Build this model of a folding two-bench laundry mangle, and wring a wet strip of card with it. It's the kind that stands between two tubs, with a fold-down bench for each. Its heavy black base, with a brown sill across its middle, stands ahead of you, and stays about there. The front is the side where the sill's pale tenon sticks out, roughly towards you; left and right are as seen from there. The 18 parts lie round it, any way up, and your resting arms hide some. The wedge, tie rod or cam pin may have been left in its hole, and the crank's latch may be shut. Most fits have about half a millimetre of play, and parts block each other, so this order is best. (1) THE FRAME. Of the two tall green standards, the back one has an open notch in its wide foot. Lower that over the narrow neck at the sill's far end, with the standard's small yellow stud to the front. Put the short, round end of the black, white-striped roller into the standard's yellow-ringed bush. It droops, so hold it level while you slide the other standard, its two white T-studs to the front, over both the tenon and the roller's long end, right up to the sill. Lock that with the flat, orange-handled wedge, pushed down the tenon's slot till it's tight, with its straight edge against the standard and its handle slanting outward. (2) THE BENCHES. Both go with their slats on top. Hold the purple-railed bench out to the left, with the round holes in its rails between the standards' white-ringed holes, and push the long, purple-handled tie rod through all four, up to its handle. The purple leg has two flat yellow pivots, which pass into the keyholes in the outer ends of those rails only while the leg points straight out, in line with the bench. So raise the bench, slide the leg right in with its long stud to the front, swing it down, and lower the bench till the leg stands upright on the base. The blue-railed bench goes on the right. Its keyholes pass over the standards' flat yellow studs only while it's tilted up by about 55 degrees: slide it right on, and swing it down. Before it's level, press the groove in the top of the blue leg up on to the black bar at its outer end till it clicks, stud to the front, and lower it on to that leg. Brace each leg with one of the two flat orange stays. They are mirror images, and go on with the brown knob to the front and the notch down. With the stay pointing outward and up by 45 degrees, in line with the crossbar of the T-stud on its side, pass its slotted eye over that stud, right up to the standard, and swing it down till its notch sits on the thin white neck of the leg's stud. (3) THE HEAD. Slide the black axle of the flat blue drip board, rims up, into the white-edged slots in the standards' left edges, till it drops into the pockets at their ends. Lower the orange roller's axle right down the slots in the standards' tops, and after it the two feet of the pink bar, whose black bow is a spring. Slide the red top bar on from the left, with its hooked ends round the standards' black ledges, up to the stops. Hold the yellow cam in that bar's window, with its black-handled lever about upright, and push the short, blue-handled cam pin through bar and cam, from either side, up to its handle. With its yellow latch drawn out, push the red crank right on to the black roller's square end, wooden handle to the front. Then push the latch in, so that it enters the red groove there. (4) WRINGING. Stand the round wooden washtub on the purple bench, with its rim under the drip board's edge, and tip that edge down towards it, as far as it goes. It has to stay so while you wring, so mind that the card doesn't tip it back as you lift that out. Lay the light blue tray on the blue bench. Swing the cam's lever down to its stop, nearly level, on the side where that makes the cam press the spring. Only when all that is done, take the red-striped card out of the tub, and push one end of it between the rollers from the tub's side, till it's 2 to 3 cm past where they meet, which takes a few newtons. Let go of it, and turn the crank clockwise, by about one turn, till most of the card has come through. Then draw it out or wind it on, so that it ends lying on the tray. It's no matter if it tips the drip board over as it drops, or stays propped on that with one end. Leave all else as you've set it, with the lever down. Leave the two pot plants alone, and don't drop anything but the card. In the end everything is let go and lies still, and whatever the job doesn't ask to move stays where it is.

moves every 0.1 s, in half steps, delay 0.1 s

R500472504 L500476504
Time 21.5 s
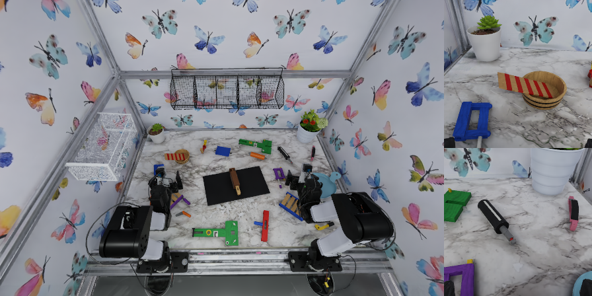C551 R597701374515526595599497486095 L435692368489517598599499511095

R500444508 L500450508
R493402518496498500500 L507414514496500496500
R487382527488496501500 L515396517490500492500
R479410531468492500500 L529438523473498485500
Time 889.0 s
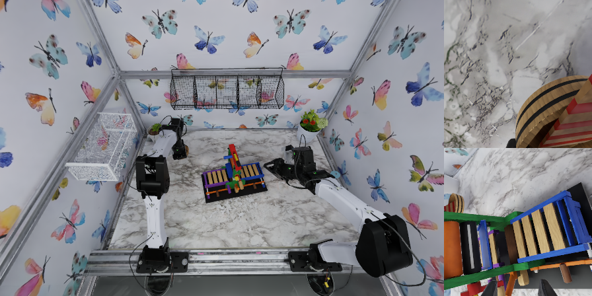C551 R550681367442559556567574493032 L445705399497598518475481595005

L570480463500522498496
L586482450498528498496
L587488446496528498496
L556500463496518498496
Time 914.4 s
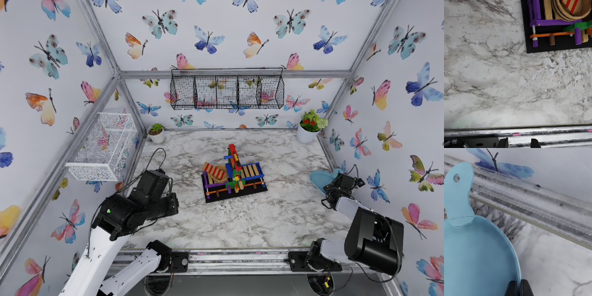C551 R638710352552569550545527415005 L458658316523586545595471507018

hold
hold
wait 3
R481502515496488502490
R463502530492472506496
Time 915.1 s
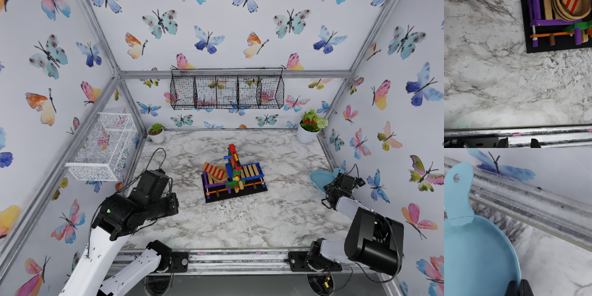C551 R639709352553568551545528415005 L458658316523586545595471507018

R446496551490460506497
R433496563488450507497
R442508543486460507497
R438514537486460507497
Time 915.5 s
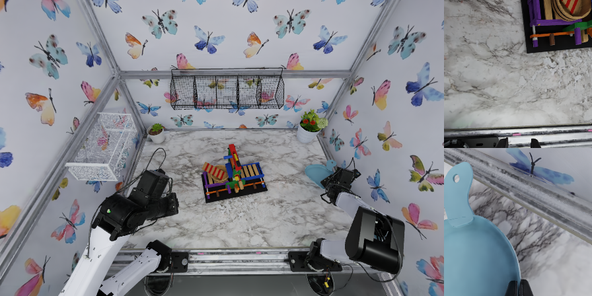C551 R634705361544568559558529424004 L458658316523586545595471507018

R430514537484458507497
R438514533486462507497
R434506537488460507497
R428506537486456507497
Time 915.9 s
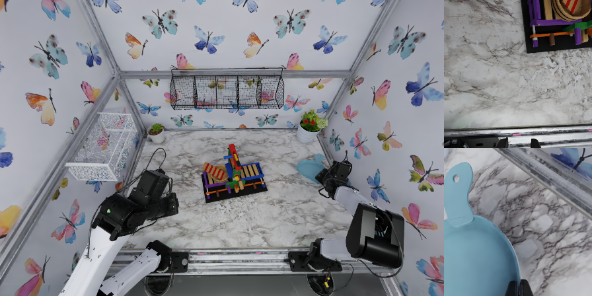C551 R626702368532569565571528435004 L458658316523586545595471507018

R437512529486462505497
R428508531488458505497
R423508526486456505497
R431510521488462505497
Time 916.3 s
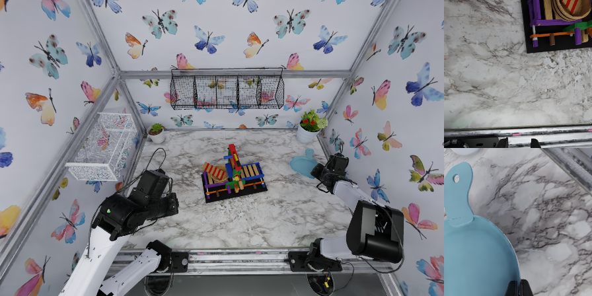C551 R619699374520570569581528448004 L458658316523586545595471507018

R425506524490460506497
R421508522488456505497
R429510519488462505497
R421508520490458506497
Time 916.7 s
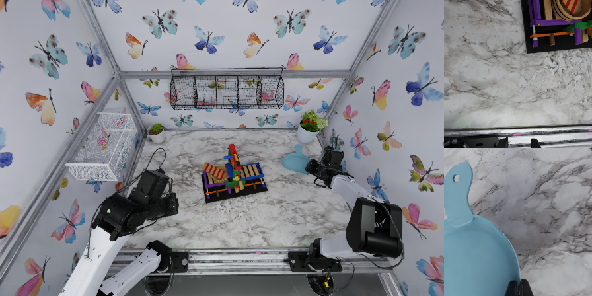C551 R609696380506570571589528464004 L458658316523586545595471507018

R415510518492456506497
R425514514490462506497
R417514514492458506497
R413514514492454506497
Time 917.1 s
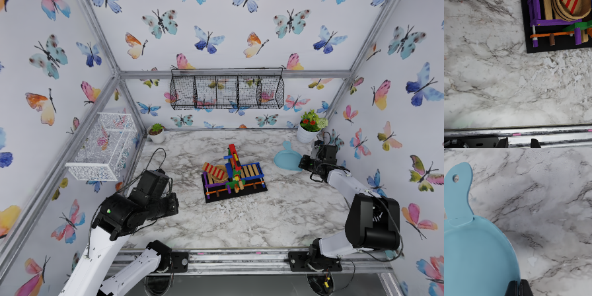C551 R601694385494570571593529479004 L458658316523586545595471507018

R424518508492460506497
R416518506492458506497
R410518504494454506497
R422518502494460506497
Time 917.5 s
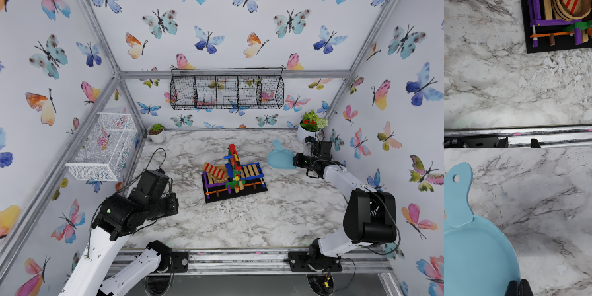C551 R590692388480569569595530498004 L458658316523586545595471507018

R414518502494458506497
R410516500494456506497
R420518496494462506497
R414516494494458506497
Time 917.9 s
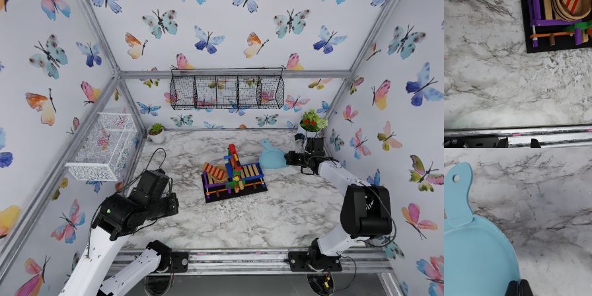C551 R579691391467568566594531516004 L458658316523586545595471507018

R410518490494454506497
R420516492494460506497
R413518486496458508497
R415520484494460508497
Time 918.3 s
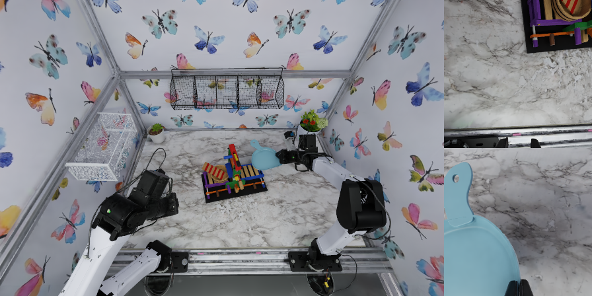C551 R568690393455566560589531533004 L458658316523586545595471507018

R425522484494464506497
R431526487494468506497
R441530485494472506497
R447530487494476506497
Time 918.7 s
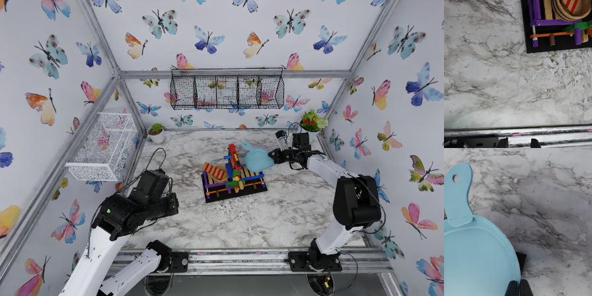C551 R559690393445564554583532546004 L458658316523586545595471507018

R459536488494482506497
R469536489494486504497
R476538489494490504497
R479542487492492504497
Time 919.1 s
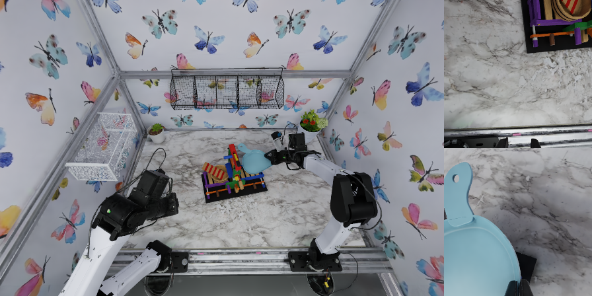C551 R555692393442563551580532551004 L458658316523586545595471507018

R481548483490492504497
R481554479488492503497
R481558477486492501497
R481552477488492501497
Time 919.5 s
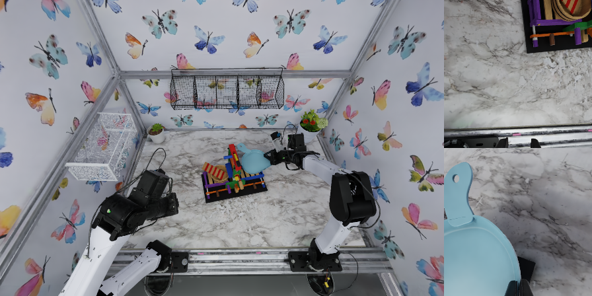C551 R555694394442563552580531551004 L458658316523586545595471507018

R481546477488492501497
R483540477488492503497
R485538479488492503497
R485540477488492501497
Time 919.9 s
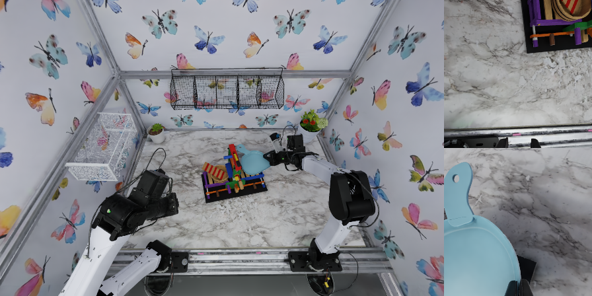C551 R554695394442563552580531552004 L458658316523586545595471507018

R485540477488492501497
R487536479488494501497
R491522486492496502497
R496508492
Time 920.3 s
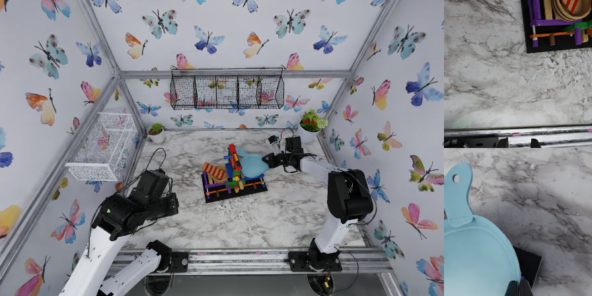C551 R553699392440564548578534552004 L458658316523586545595471507018

R498500496
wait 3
R500506498
R500512496
R498518496
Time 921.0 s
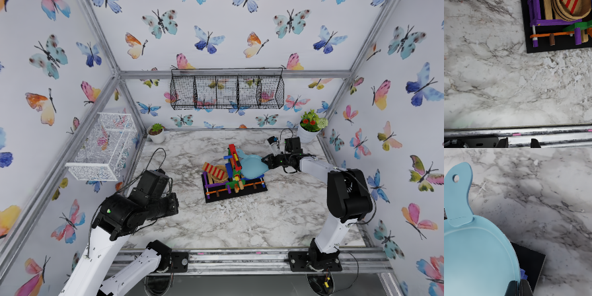C551 R553700391440565546578535552004 L458658316523586545595471507018

R498518500
R498516506
R500512508
R500508508
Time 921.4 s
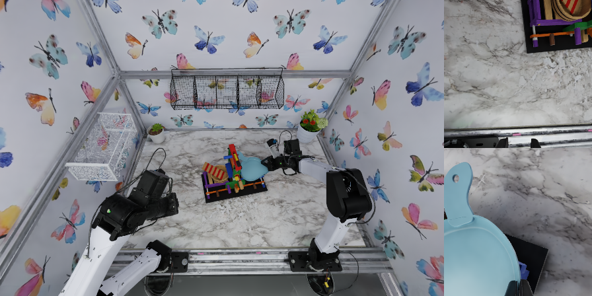C551 R552703389439565545577536552004 L458658316523586545595471507018

R502506508
R502508506
R502508506
R504506506
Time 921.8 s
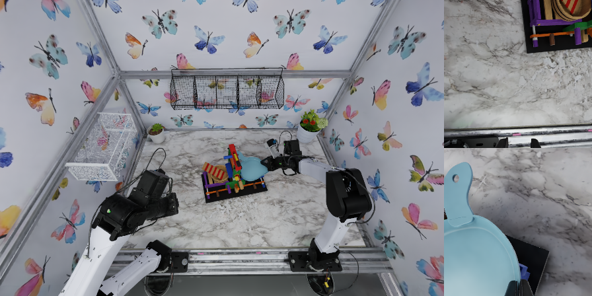C551 R552703390439564546577536553004 L458658316523586545595471507018

R504508506
R504508504
R504506504
R506506502
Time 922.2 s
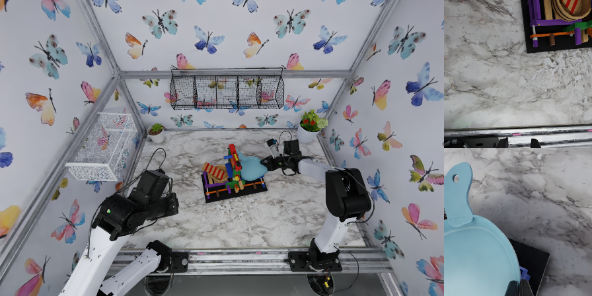C551 R551703390438564546577536553004 L458658316523586545595471507018

R506506502
R504506502
R504504500
R504504500
R504504500
R504504500
R504504500
R504504500
R504504500
R504504500
R504504500
R502504500
R504504500
R504504500
R502504500
R502504500
R502502500500500500514
R500500500500500500514
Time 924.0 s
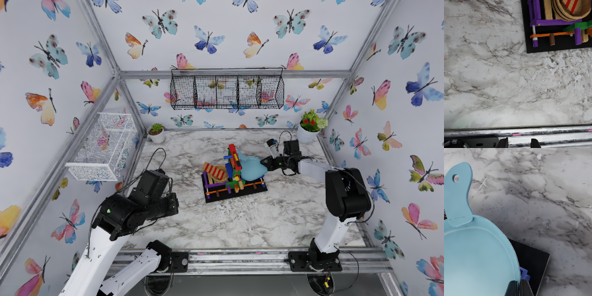C551 R552703390439564546577536553005 L458658316523586545595471507018

R496496500500498502511
R490484498500496508500
R499474486498496510500 L518500511498506494500
R507464476495496512500 L533500520497514488500
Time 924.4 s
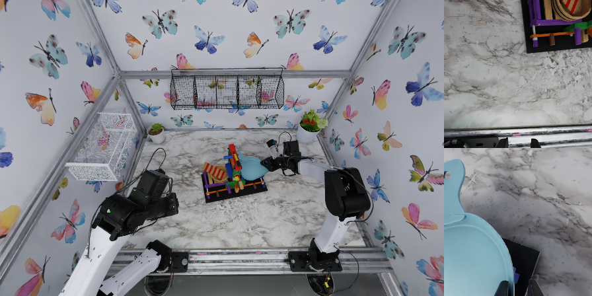C551 R553705391442566548579532552017 L458658316523586545595471507018

R520450467495496512500 L549500530495520484500
R530436457495498512500 L560500537495526482500
R520436465497496514500 L566506549491530478513
R499440476501494516500 L567510563491530474513
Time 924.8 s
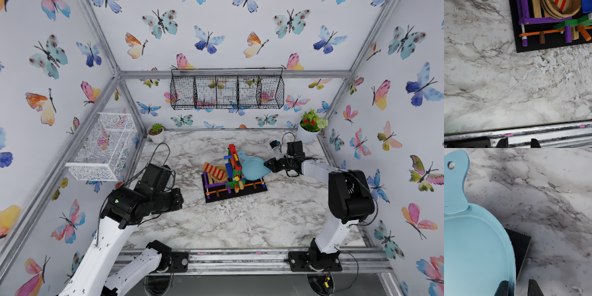C551 R557705389444568547580531551017 L462659319528587541594467504018

R483448485501492516500 L567512571489530471507
R479452487501492518500 L565514575492530466500
R478450489503492518500 L560512577496530462500
R478448491503494518500 L552510577498528462500
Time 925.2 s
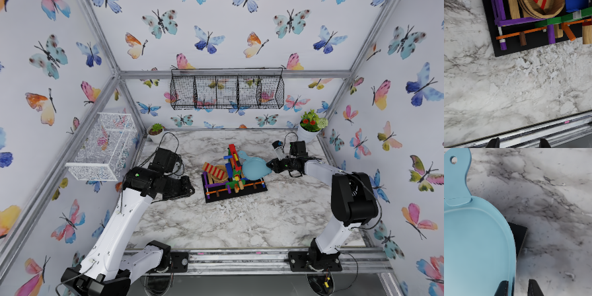C551 R560703387445569547581530550017 L470664332542587527590456500030

R478450493503494518500 L547510574502528460500
R480460495503494516500 L540512578502526456500
R484474497501494514500 L534510576506524458500
R490486500500496510500 L526510575508522454500
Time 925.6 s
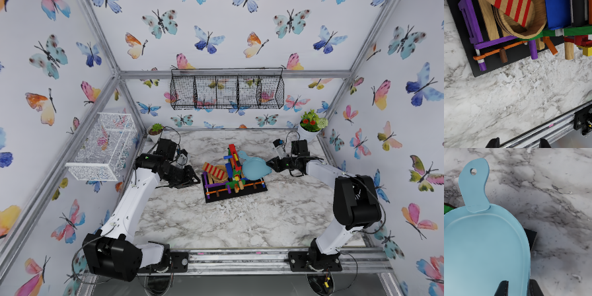C551 R558699385441566547579533552017 L474670344557580519582442496030

R494490502 L520510577512520453500
R498492504 L515508571512518455500
R500496506 L507510570514516455500
R502498504 L501512570516514453500
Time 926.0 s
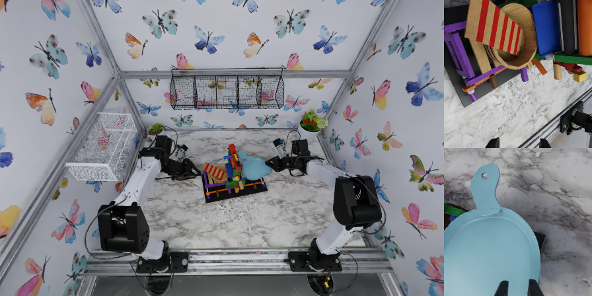C551 R557697385438564546576537553017 L474676356571568516570429493030

L497506564518512455500
L489510562518508455500
R502504500 L483512559518506455500
L481510553518502459500
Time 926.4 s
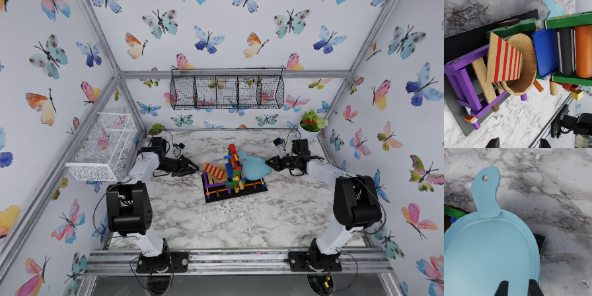C551 R557697386438563546576537553017 L471682366582554517556418490030

L482514551516500463500
L488510543516500467500
L492514538513500471500
L497510528509500474500
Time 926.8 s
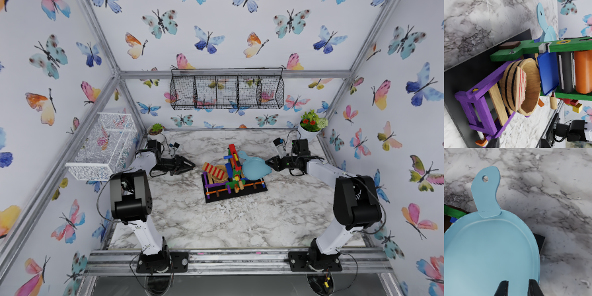C551 R557697386438563546576537553017 L466687374588542522545412488030

R502504500 L511504517507502480500
L524500507503502484500
L530500501501504486500
L532500500501504486500
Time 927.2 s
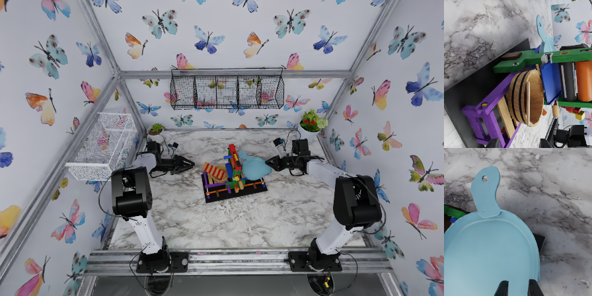C551 R557697386438563546576537553017 L465689377589538525542410486030

L532496500501506488500
L530494497501504488500
L530492499500504490500
L528494495498504490500
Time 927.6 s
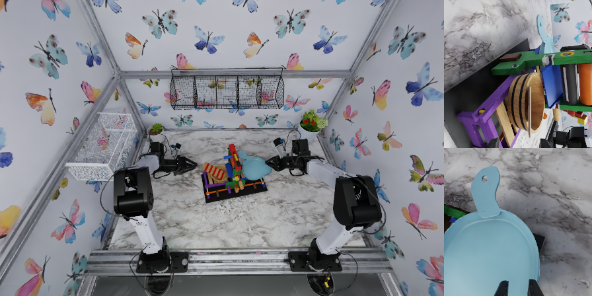C551 R557697386438563546576537553017 L468691378590537525541410486030

L522488497500504490500
L516486497502504490500
L512486495502504492500
L512486495502506492500
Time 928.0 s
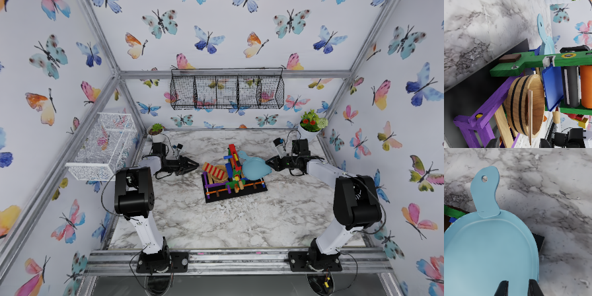C551 R557697386438563546577537553017 L470692378590536525540409487030

L512486493502506492500
L512486493502506492500
L512486493502506492500
L508488494500504494500
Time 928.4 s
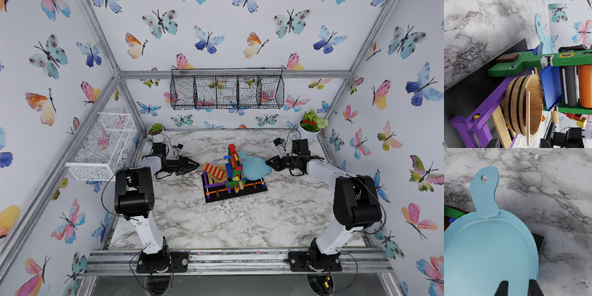C551 R557697386438564546577536553017 L471691378591535524539409486030

L504492496
L502496498
hold
hold
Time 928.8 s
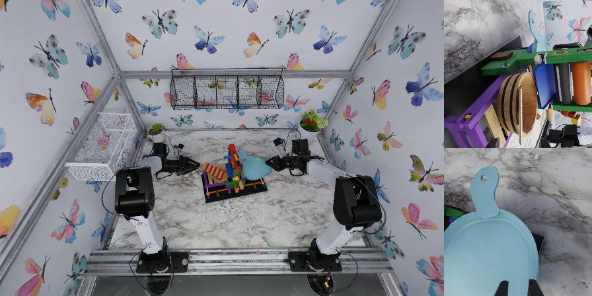C551 R557697386438564546577536553017 L472691377592533523536408486030

hold
L510500506
L518502511504498500500
L519504515
L517508513
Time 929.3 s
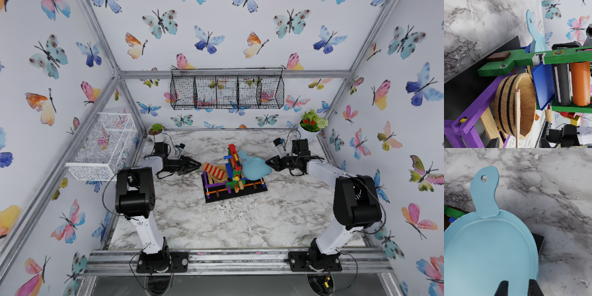C551 R557697386438564546577536553017 L474691377592532522536408485030

L511506513
L512508511500496502500
L512510509
L512512507
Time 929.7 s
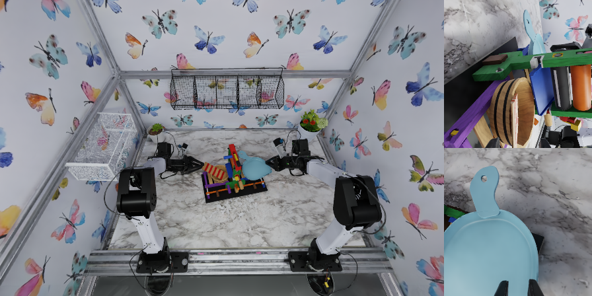C551 R557697386438564546577536553017 L477691378593531522535408484030

L508514506498496504500
L502512508500496506500
L496510510500494506500
L494510510500494506500
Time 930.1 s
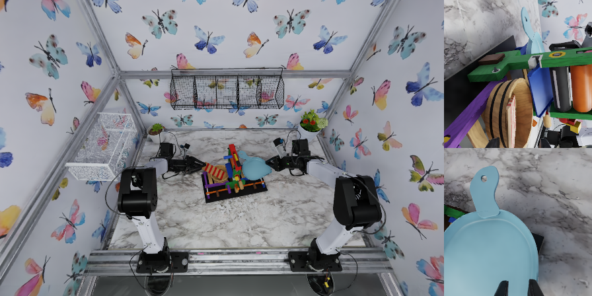C551 R557697386438564546577536553017 L479691378593530521534407484030

L494510510500494506500
L494510510500494506500
L496510508500496504500
L496508504
